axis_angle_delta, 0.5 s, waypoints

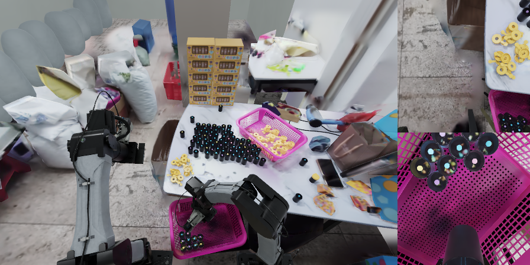R 183 15 -28, -7 11 -99, 64 77 4, 27. L 276 276 318, 50 1 -87, 0 -100 0, 92. Camera -96 19 846, 68 2 -74, 3 -100 0

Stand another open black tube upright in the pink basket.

right position: -1.5 1.3 -5.2; rotation: -0.38 0.33 0.86 6.1; gripper: 1.7
left position: 0.0 0.0 0.0; rotation: -0.42 -0.77 0.49 0.1
